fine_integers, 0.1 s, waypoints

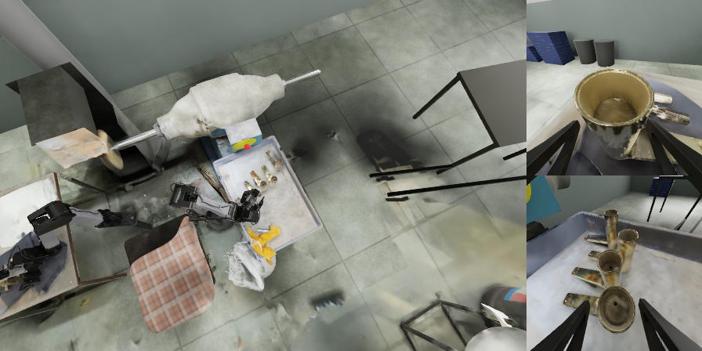R 67 -539 -6, 70 -55 -46, -63 -77 -4, 69. L -281 612 47, -62 74 -25, 77 64 -1, 92. Camera -254 -538 1336, 30 -3 -95, -7 -100 1
6710,-53871,-617,22914,-8459,14110,6915,-28063,61190,4711,-7976,-16842,-6021,9155

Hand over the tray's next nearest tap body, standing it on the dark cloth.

6590,-54676,-1002,22860,-8247,13570,0,-27814,61408,4883,-7978,-16765,-6372,9200
